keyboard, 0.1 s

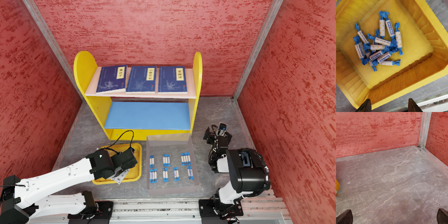R 275 772 494, 20 23 95, 98 5 -22, 93. L -238 747 260, -12 94 33, 82 28 -50, 41. Camera 887, -1 77 63, 100 1 0

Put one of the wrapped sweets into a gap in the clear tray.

L> r2 w7 q2 l2
